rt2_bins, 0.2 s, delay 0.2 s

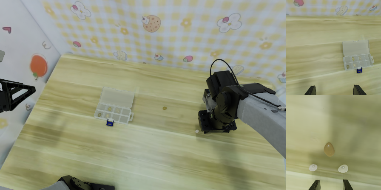R 255 -173 43, -4 -1 -100, 13 -99 0, 29. L 260 371 252, 61 -33 -72, -25 -94 22, 49. Camera 101 11 615, 41 10 -91, 11 -99 -6

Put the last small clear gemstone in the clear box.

0 128 127 125 128 128 128 172 128 128 128 128 128 128 121
